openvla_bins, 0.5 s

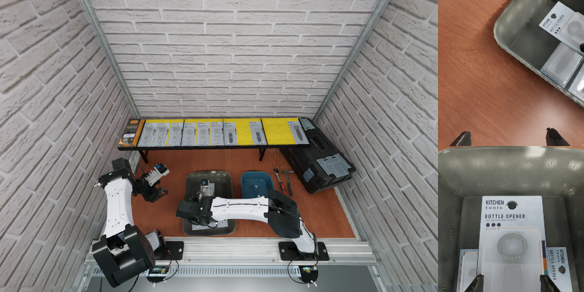R -56 249 820, 0 -4 100, 100 -5 0, 49. L -253 182 778, 45 23 86, 64 59 -49, 60. Camera 886, 1 -63 -78

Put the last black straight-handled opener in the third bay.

156 100 109 128 127 129 132 128 128 128 128 128 128 173
